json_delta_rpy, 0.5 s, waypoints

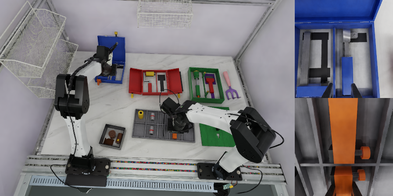R 186 -107 24, 1 0 -100, -5 -100 0, 19. L 529 269 71, 55 -3 -84, -6 -100 0, 23. Camera -110 45 853, 51 0 -86, 3 -100 2

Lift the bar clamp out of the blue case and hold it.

{"right": {"position": {"x": -0.1, "y": -0.1, "z": 0.1}, "grip": 0.00}, "left": {"position": {"x": 27.9, "y": 76.7, "z": -9.3}, "rotation": {"roll": 0.2, "pitch": 2.5, "yaw": 1.7}}}
